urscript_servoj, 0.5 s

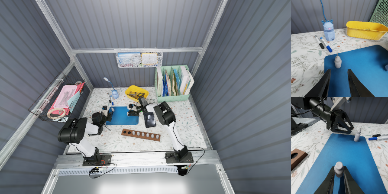R joints 32 135 86 2 -60 -44, 367 93 42, -17 92 -36, 98 18 0, 19. L joints 2 99 20 56 16 8, 385 266 57, 89 -25 -37, -27 -96 0, 41. Camera -130 -60 892, 63 -1 -77, -3 -100 -1
servoj([0.5550, 2.3538, 1.4946, 0.0271, -1.0490, -0.7683]) # right
rq_move(202) # right
servoj([0.0281, 1.7196, 0.3415, 0.9693, 0.2788, 0.1432]) # left
rq_move(142) # left

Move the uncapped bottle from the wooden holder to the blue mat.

servoj([0.5597, 2.3988, 1.4775, 0.0896, -1.0698, -0.7484]) # right
rq_move(215) # right
